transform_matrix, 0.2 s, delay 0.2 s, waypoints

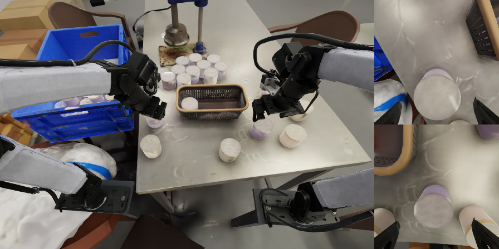R 268 -239 99, 12 4 -99, 22 -97 -1, 92. L 291 168 79, 34 -10 -94, -31 -95 -1, 91. Camera -80 -1 562, 55 6 -83, 6 -100 -3
right matrix: 0.967 0.225 0.123 0.268 0.222 -0.974 0.037 -0.239 0.129 -0.009 -0.992 0.099; gripper: 0.092
left matrix: 0.889 -0.309 0.339 0.291 -0.293 -0.951 -0.099 0.168 0.353 -0.011 -0.936 0.079; gripper: 0.091

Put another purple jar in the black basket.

right matrix: 0.967 0.225 0.124 0.268 0.222 -0.974 0.039 -0.239 0.129 -0.010 -0.992 0.099
left matrix: 0.885 -0.310 0.348 0.288 -0.295 -0.951 -0.096 0.169 0.360 -0.018 -0.933 0.067
